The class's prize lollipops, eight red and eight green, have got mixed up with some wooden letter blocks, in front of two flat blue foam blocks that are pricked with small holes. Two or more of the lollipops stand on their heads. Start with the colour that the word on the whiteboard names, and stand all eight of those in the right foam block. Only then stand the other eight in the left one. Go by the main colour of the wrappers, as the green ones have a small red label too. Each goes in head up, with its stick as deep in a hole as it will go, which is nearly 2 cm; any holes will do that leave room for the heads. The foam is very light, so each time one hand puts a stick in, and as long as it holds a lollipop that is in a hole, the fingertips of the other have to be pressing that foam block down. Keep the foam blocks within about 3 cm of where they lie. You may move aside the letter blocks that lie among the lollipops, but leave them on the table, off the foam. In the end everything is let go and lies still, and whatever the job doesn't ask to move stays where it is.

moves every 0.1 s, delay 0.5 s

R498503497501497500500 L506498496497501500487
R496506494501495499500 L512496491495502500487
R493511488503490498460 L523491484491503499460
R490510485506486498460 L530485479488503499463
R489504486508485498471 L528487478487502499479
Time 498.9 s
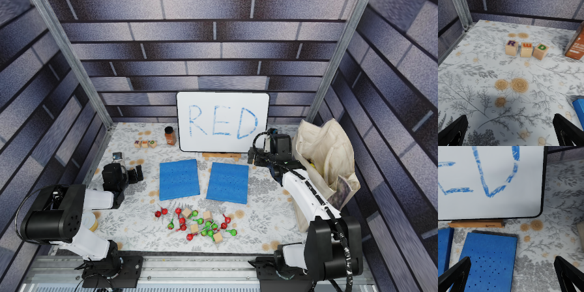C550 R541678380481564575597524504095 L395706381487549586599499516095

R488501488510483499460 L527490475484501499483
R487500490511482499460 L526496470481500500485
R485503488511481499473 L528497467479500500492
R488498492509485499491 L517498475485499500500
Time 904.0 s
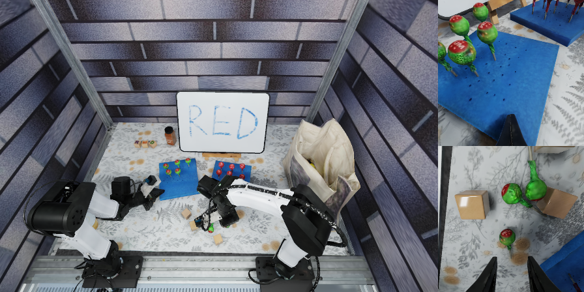C550 R504708324502600501463500593035 L436717357568550554560505420000

R501501498 L498512490492499501500
L498512490493499501500
L499512490492499501500
L499512490493499501500
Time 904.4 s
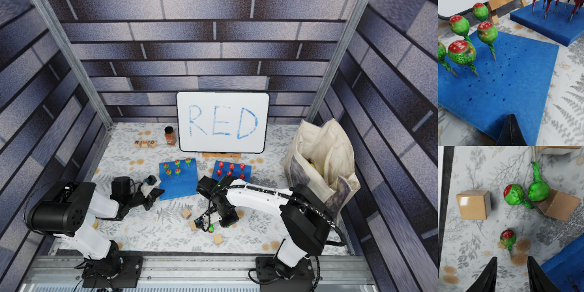C550 R504709323503600500461501592035 L436717357568550554560505420000

L499512490492499501500
R503508498501495498500 L498512491493499501500
R505515498501491496500 L498512490493499501500
R506522498501491496500 L499512490493499501500
R504523501502494497500 L499512490493499501500
R501519504503497499500 L499512490493499501500
R499515506504499501500 L498512491493499501500
R499513506503499501500 L498512491493499501500
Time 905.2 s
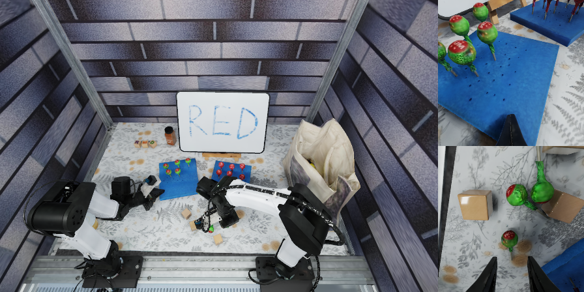C550 R504710322504600499459502591035 L436717357568550554560505420000

R499512505 L499512490493499501500
R500509505 L499512490493499501500
R501509504 L499512490493499501500
R501509504 L498512490493499501500
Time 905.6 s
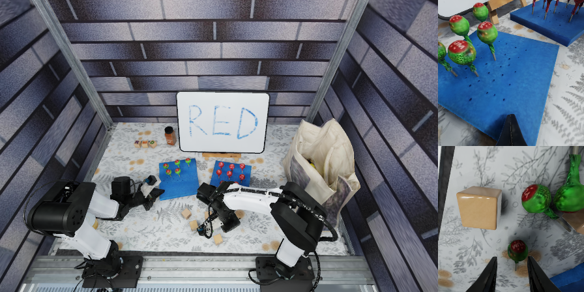C550 R506716321508600499453505588035 L436717357568550554560505420000

R502510504 L498512490493499501500
R502508504 L499512490493499501500
R502505504 L499512490493499501500
R502503504 L499512490492499501500
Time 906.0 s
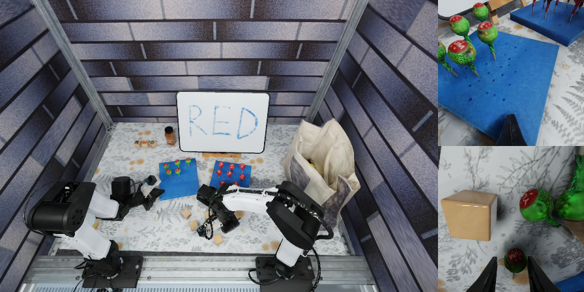C550 R506719321507600499453504588035 L436717357568550554560505420000

R502503503 L498512491493499501500
R502502503 L498512491493499501500
R502501502 L499512490493499501500
R501500501501501500465 L499512490493499501500
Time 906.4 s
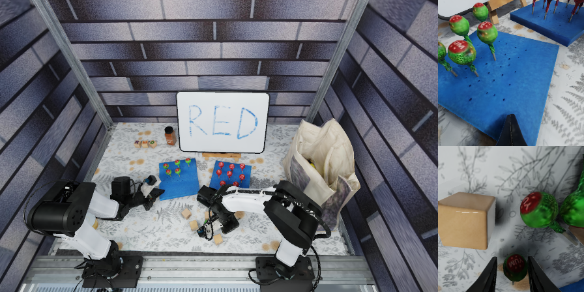C550 R505721321507600499452504588035 L436717357568550554560505420000

R501500500500500500465 L499512490493499501500
R501500500500500500476 L498512490493499501500
R501500500500500500476 L498512490492499501500
R501500500500500500476 L499512490493499501500
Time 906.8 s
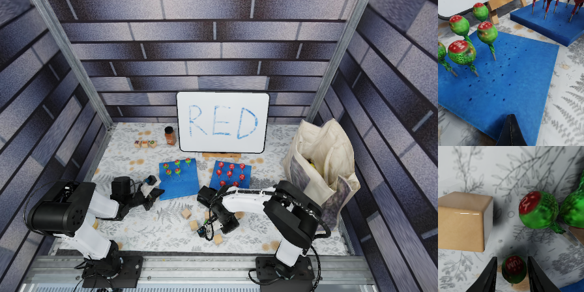C550 R506721322507600501452503588035 L436717357568550554560505420000

L499512490493499501500
L499512490493499501500
L498512490492499501500
L498512490493499501500
L499512490492499501500
L499512490493499501500
L499512490492499501500
L498512490492499501500
L498512490493499501500
L499512490493499501500
L499512490493499501500
L499512490493499501500
L498512490493499501500
R500494499 L498512490492499501500
R500488499 L499512490492499501500
R499473501500502502490 L499512490493499501500
R496459503501503505490 L499512490492499501500
R488453510503507512490 L498512490493499501500
R482455513503510517490 L498512491493499501500
R481464514502513520490 L499512490493499501500
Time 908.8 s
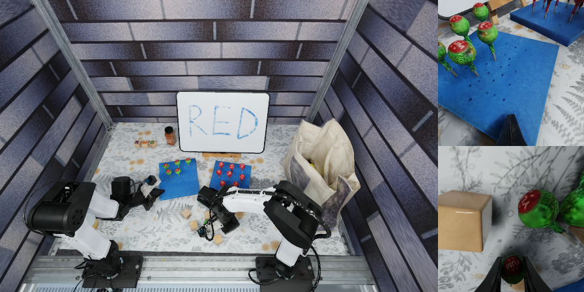C550 R506721322507600501452503588025 L436717357568550554560505420000

R479468514501515523490 L499512490493499501500
R474469517502515525490 L499512490493499501500
R470469519503515528490 L498512491493499501500
R468470520503515529490 L498512490492499501500
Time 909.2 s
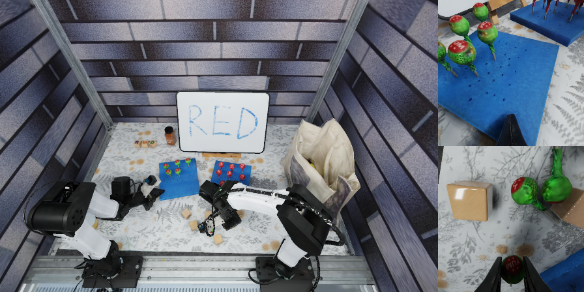C550 R506712324502600503455498589025 L436717357568550554560505420000

R469471521503516529490 L499512490492499501500
R469471522503516529490 L499512490493499501500
R468470523504516530490 L499512490493499501500
R467468525504516531490 L498512491493499501500
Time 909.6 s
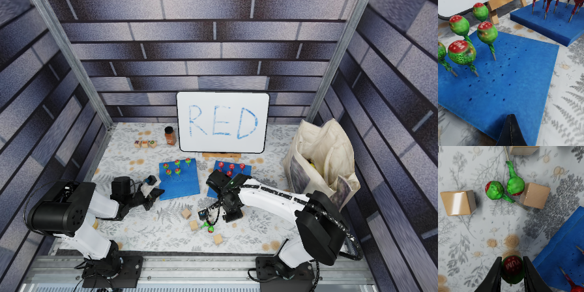C550 R504705328486599507470489595025 L436717357568550554560505420000

R466467527505516531490 L498512491493499501500
R465465529506515532490 L499512490493499501500
R465464530506515532490 L499512490493499501500
R465463532507516532490 L499512490493499501500
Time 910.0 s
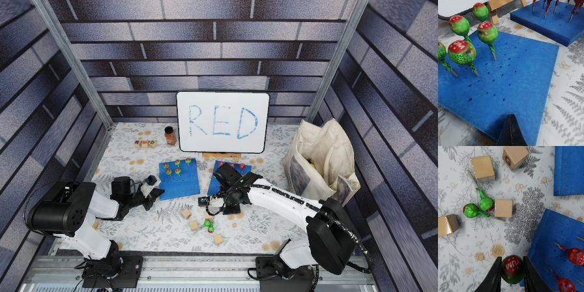C550 R500700334467593514489481598025 L436717357568550554560505420000

R464460534508516533490 L498512490493499501500
R464459535508516533490 L498512491493499501500
R464459537509516534490 L499512490492499501500
R463460539509516534490 L499512490493499501500
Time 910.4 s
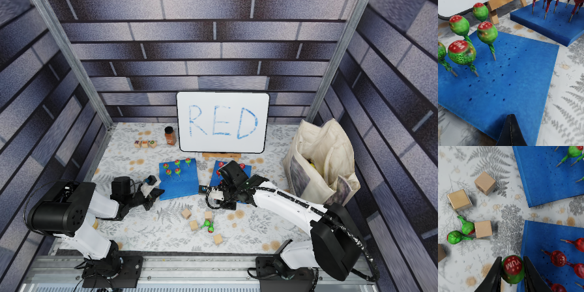C550 R495696340450584524510478597025 L436717357568550554560505420000

R464463540508516533490 L499512490493499501500
R463464543509517533490 L498512490492499501500
R463461545510518533490 L498512490492499501500
R461463546511517533490 L499512490493499501500
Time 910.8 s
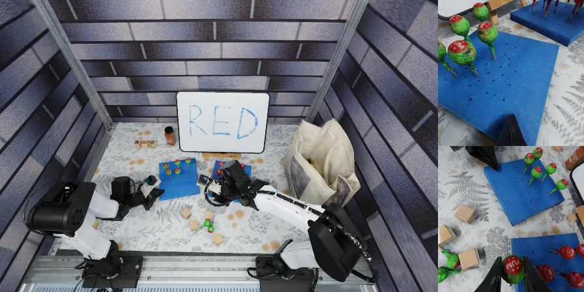C550 R489692348438570537531479593025 L436717357568550554560505420000

R460463546511516532490 L499512490493499501500
R465461538511512528490 L499512490493499501500
R464459539512510527490 L498512491493499501500
R462458541513509526490 L498512490492499501500
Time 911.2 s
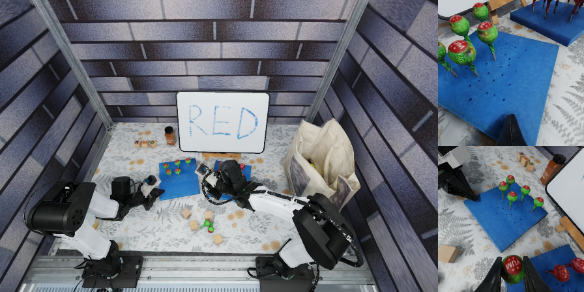C550 R482691358432554550551485585025 L436717357568550554560505420000

R463463539512508524490 L499512490493499501500
R469476529510506519490 L499512490493499501500
R476481520509503516490 L499512490493499501500
R480479514509502514490 L498512491493499501500
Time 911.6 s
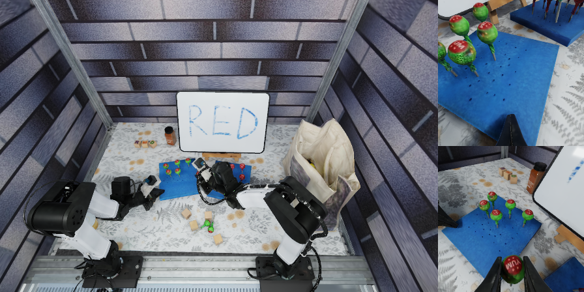C550 R475694368432542561564493576025 L436717357568550554560505420000

R482481510508501513490 L498512491492499501500
R483481508508500512490 L499512490492499501500
R483482507508499511490 L499512490493499501500
R484482506508499510490 L499512490493499501500
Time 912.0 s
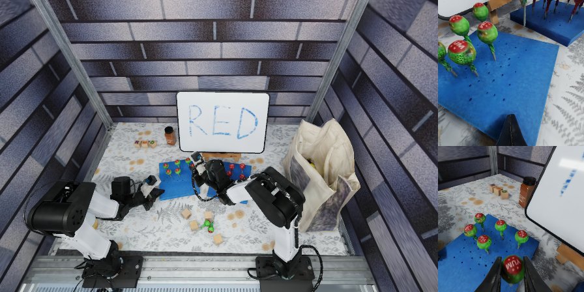C550 R469696378434531568571498570025 L436717357568550554560505420000

R484480505507499510490 L498512490492499501500
R485480505507499510490 L498512490493499501500
R485481505507499510490 L499512490493499501500
R485483504507499510490 L499512490492499501500
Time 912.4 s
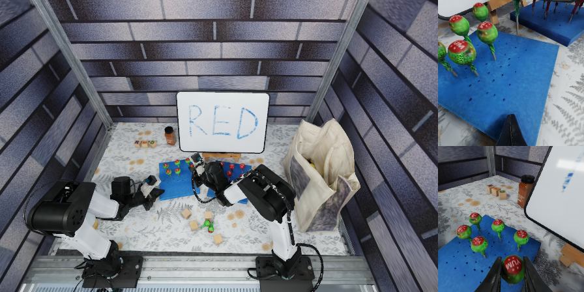C550 R468699380434529569572499569025 L436717357568550554560505420000

R486482504506499509490 L499512490492499501500
R486483503506499509490 L498512491493499501500
R487484503505499508490 L498512490493499501500
R487483503505499508490 L499512490492499501500
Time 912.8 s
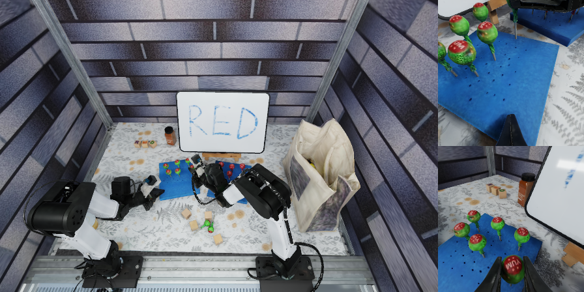C550 R467702381434528570572499569025 L436717357568550554560505420000

R487483502504499507490 L499512490492499501500
R487483502504499507490 L499512490493499501500
R487484502504499507490 L498512490493499501500
R489484502504499507490 L498512490493499501500
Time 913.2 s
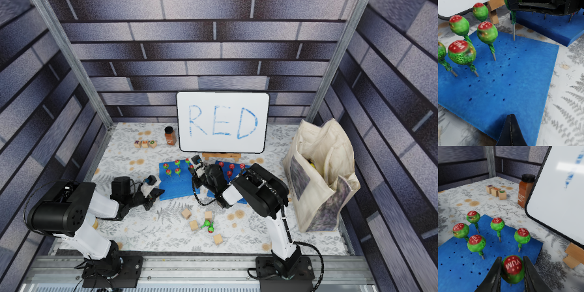C550 R467702381433525570572499569025 L436717357568550554560505420000

R492485501504500505490 L499512490492499501500
R496489501503500504490 L499512490493499501500
R498493501 L499512490493499501500
R500497501 L498512491492499501500
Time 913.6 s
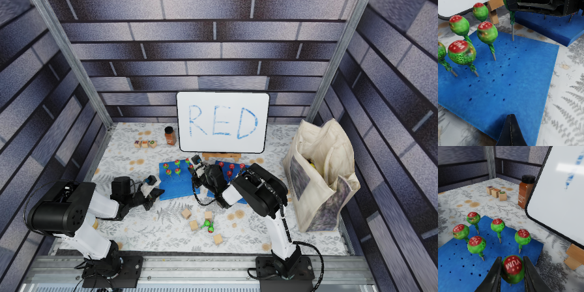C550 R466702381433524570572500569025 L436717357568550554560505420000

L498512491493499501500
L499512490493499501500
R501502500 L499512490493499501500
R501502500 L499512490493499501500
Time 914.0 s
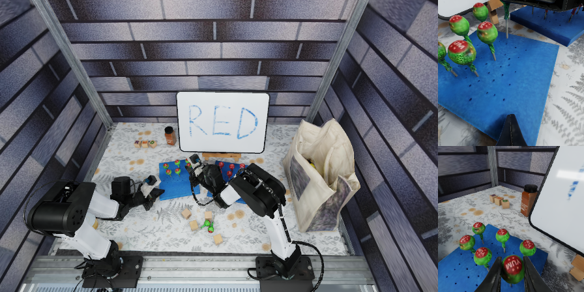C550 R463698382431519570572501570025 L436717357568550554560505420000

L498512490493499501500
R501502500 L498512491493499501500
L499512490492499501500
L499512490492499501500
L499512490493499501500
L498512491493499501500
R500506500499500497490 L498512490492499501500
R500510500499500495490 L499512490493499501500
R501514499497500494490 L499512490493499501500
R501517499496499493490 L499512490493499501500
R501515498496499494490 L498512491493499501500
R501512499497499495490 L498512491493499501500
R500509499498499496490 L499512490493499501500
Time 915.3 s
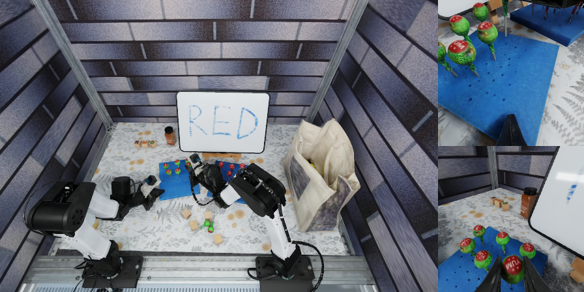C550 R463698382431518570572501570025 L436717357568550554560505420000

R500507499498499497490 L499512490493499501500
R500507500499499497490 L499512490492499501500
R499508500499499497490 L498512491493499501500
R498510501499499497490 L498512490493499501500
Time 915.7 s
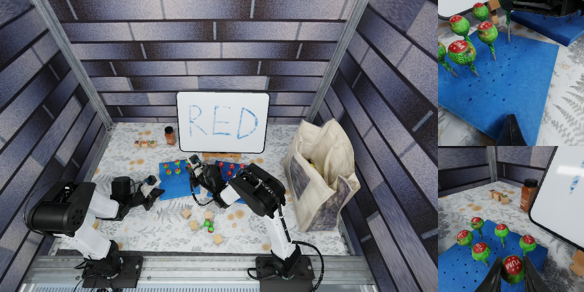C550 R464701381432523570572501570025 L436717357568550554560505420000

R498511501499499497490 L499512490492499501500
R499513501498499497490 L499512490492499501500
R499515501498499497490 L499512490493499501500
R499516501498500497490 L498512491493499501500
R499517500498500497490 L498512490493499501500
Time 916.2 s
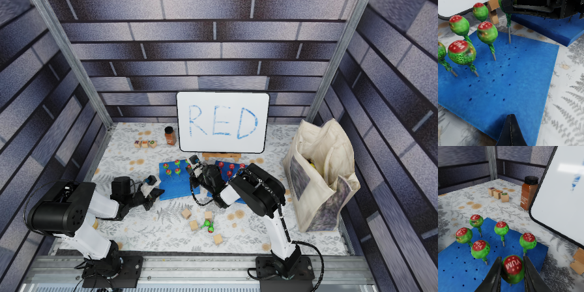C550 R464702381432524570572500570025 L436717357568550554560505420000

R500515500498500497490 L499512490492499501500
R500510500 L499512490492499501500
R500506500 L499512490493499501500
R500505500 L498512491493499501500
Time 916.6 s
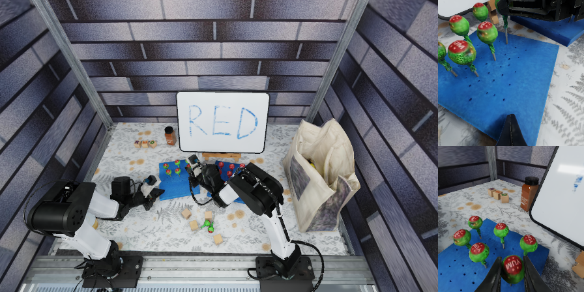C550 R463703382432524570572500570025 L436717357568550554560505420000

R500504500 L498512491493499501500
R500504500 L499512491493499501500
R500504500 L499512490493499501500
R500504500 L499512490493499501500
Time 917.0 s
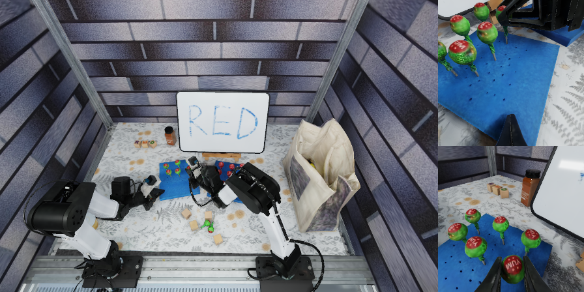C550 R463706382433526569572500569025 L436717357568550553560505420000

R500504500 L498512491493499501500
R500504500 L498512491493499501500
R500504500 L498512491493499501500
R500504499 L499512490493499501500
R500504499 L499512490493499501500
R501504499 L499512490493499501500
R501504499 L499512490492499501500
R501504499499500500514 L498512491492499501500
R501504499499500500511 L498512491493499501500
R501503499499500500510 L498512490493499501500
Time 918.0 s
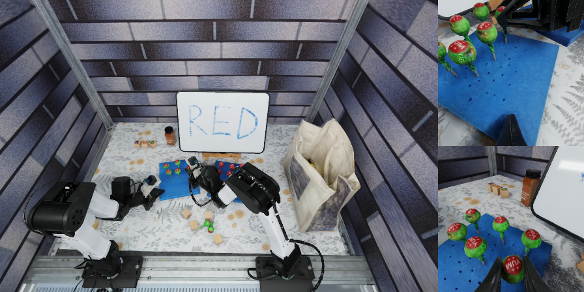C550 R463706383433525569572499570025 L436717357568550553560505420000

R500496500 L499512490493499501500
R499488501502500503500 L499512490493499501500
R499488501502500503500 L499512490492499501500
R508481491503500503500 L498512490493499501500
R517475482503500503500 L498512491493499501500
R522464472501498499500 L499512490493499501500
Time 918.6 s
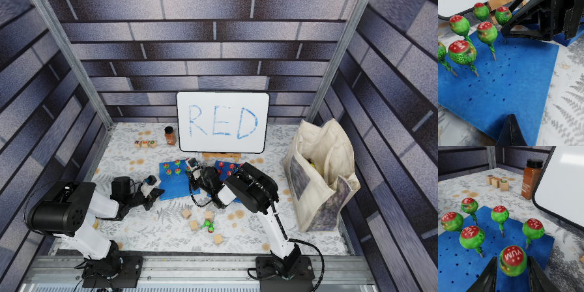C550 R463711382434529569572499570035 L436717357568550553560505420000

R519451469500496496500 L499512490492499501500
R514452467497492490500 L499512490493499501500
R513468462493490484500 L498512491493499501500
R514492457488488477500 L498512491493499501500
R515511453484487473500 L499512490493499501500
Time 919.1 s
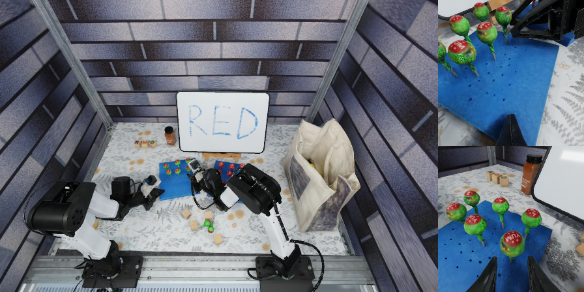C550 R467710378434532568572499570035 L436717357568550553560505420000

R515516452482487472500 L499512490493499501500
R515511453483487473500 L499512490492499501500
R516508453484486474500 L498512491493499501500
R518508452485486474500 L498512491493499501500
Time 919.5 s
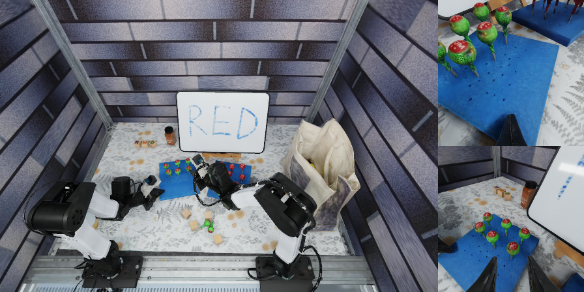C550 R472690370433533566569495572035 L436717357568550553560505420000

R519512451485486474500 L499512490493499501500
R520514450485487475500 L499512490492499501500
R521516450485487475500 L499512490493499501500
R523516452486488475500 L498512491493499501500
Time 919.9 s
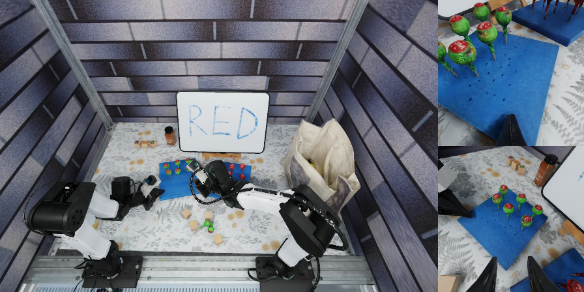C550 R475690358437557553559490580035 L436717357568550553560505420000

R523516453487488476500 L498512491493499501500
R524519454487488476500 L499512490493499501500
R524523456487489476500 L499512490493499501500
R523525461488490477500 L499512490493499501500
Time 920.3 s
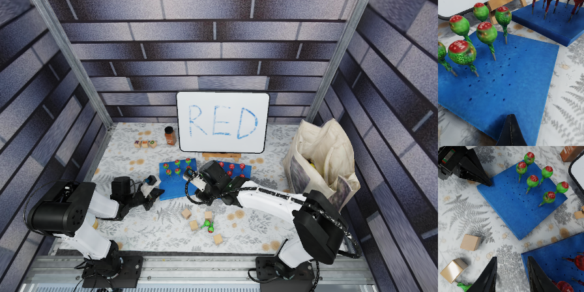C550 R479693346447577537546489588035 L436717357568550553560505420000

R520522468490492480500 L498512490492499501500
R518518475492494484500 L498512491493499501500
R514514480494495487500 L499512490493499501500
R512512483495496490500 L499512490493499501500
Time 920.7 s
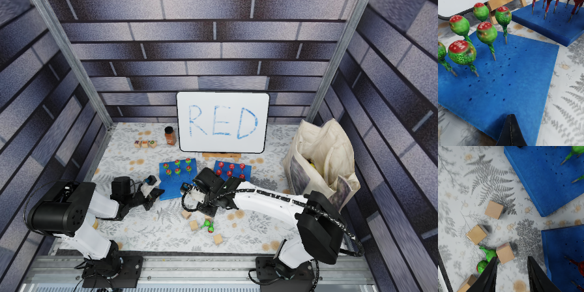C550 R483697332461590521532492594035 L436717357568550553560505420000

R510511485495496491500 L499512490493499501500
R510509487495496492500 L498512491493499501500
R510509487495497492500 L498512491493499501500
R510509487495497492500 L499512490493499501500
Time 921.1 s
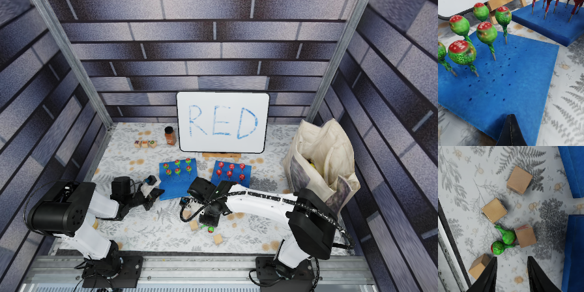C550 R487704323476597511524495597035 L436717357568550553560505420000

R509508486496497492500 L499512490493499501500
R509507488496497493500 L499512490492499501500
R508505491500475493500 L498512491493499501500
R508503493503454493500 L498512491493499501500
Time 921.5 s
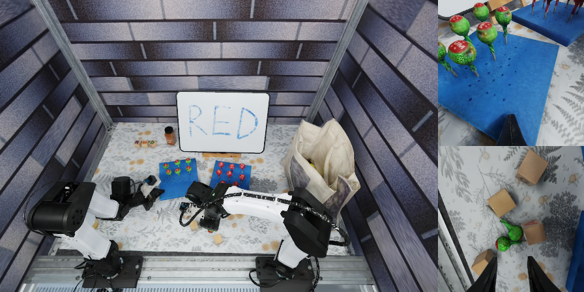C550 R488706321482598508521496598035 L436717357568550553560505420000

R508503494506435492500 L499512490493499501500
R508503494508426491500 L499512490493499501500
R508503494508421491500 L499512490493499501500
R508503494509419491500 L498512491493499501500
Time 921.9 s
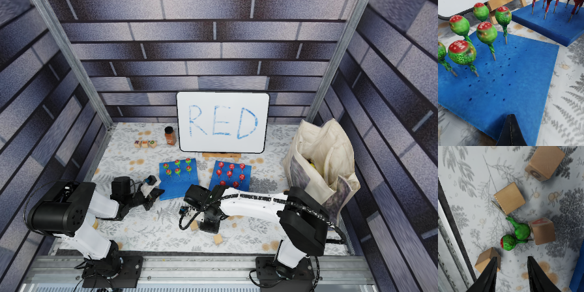C550 R489708319485599506517497599035 L436717357568550553560505420000

R508503494509417491500 L498512491493499501500
R508503494509417491500 L499512490493499501500
R508503493506439492500 L499512490493499501500
R509503493502462494500 L499512490493499501500
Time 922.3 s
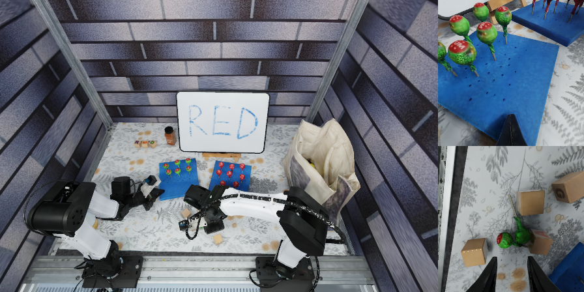C550 R488708319486599506462489592035 L436717357568550553560505420000

R510503493500480495500 L498512491493499501500
R510503492498489495500 L498512491493499501500
R510503492497494495500 L499512491493499501500
R510503492497496495500 L499512490493499501500
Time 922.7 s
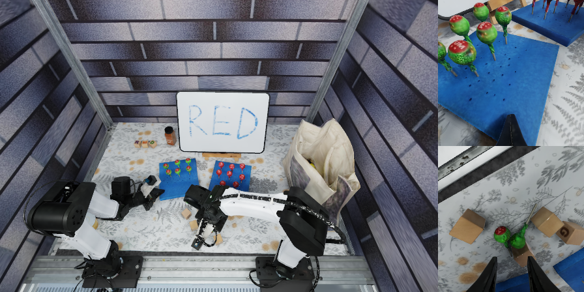C550 R487708319487599507409486539035 L436717357568550553560505420000

R510503492497497496500 L499512490493499501500
R509503493497498496500 L498512491493499501500
R509503493497499496500 L498512491493499501500
R508503493497499497500 L499512490493499501500
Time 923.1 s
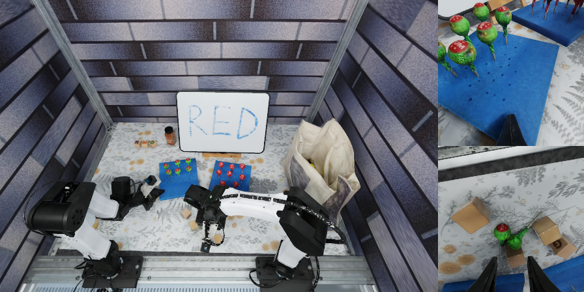C550 R487708319487599507402486517035 L436717357568550553560505420000

R506502494498499498500 L499512490493499501500
R504502496 L499512490493499501500
R501500497 L498512491493499501500
L498512491492499501500
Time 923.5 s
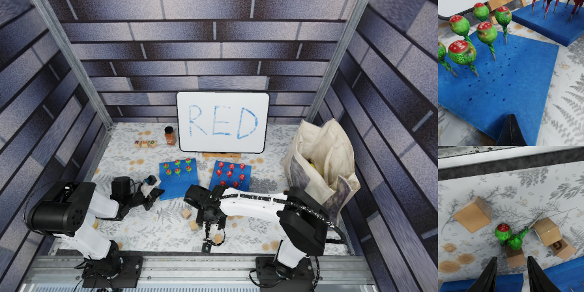C550 R488708319488599507402487515035 L436717357568550553560505420000

R499498499 L498512491493499501500
R499499500 L499512490493499501500
L499512490493499501500
L499512490493499501500
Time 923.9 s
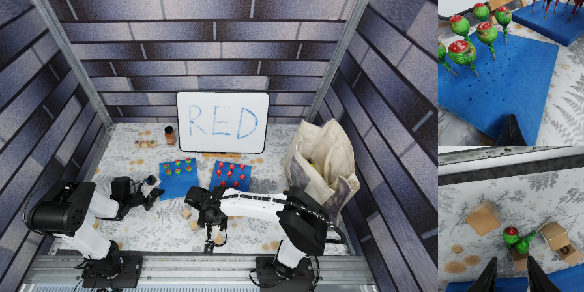C550 R490709317491599505401490514035 L436717357568550553560505420000

R499498501 L498512491493499501500
R499498501 L498512491493499501500
R499499501 L499512490493499501500
L499512490493499501500
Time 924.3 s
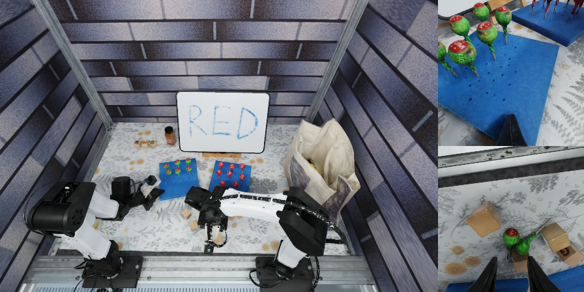C550 R490709317491600504401490514035 L436717357568550553560505420000

L499512490493499501500
L498512491493499501500
R499509501 L498512491493499501500
R498517501 L499512491493499501500
R498518501 L499512490493499501500
R496519502 L499512490493499501500
R495519502 L498512491493499501500
R497519502 L498512491493499501500
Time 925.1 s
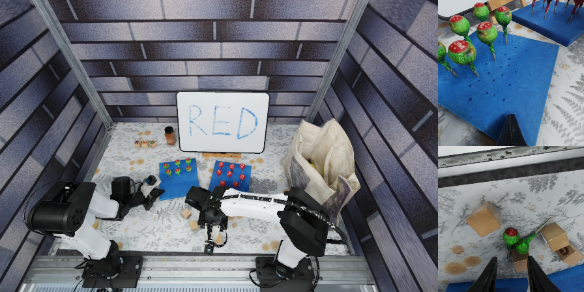C550 R490709317490599504401490514035 L436717357568550553560505420000

R498518501 L499512491493499501500
R497516501 L499512490493499501500
R498514501 L499512490493499501500
R498514501 L498512491493499501500
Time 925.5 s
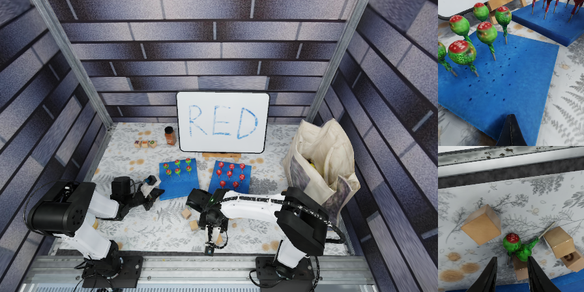C550 R490713317489599505402489514035 L436717357568550553560505420000

R499515501 L498512491493499501500
R499513501 L499512490493499501500
R500511500 L499512490493499501500
R500508500 L499512490493499501500
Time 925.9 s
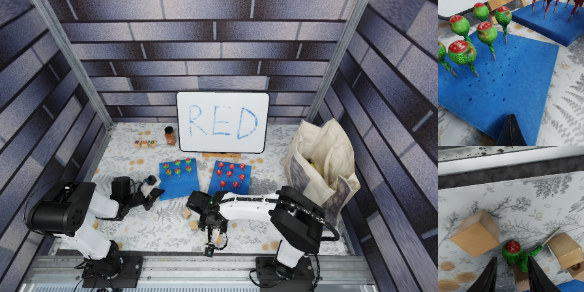C550 R489717317489599505402488514035 L436717357568550553560505420000

R501507500 L498512491493499501500
R501507499 L498512491493499501500
R502507499 L499512490493499501500
R502506499 L499512490493499501500
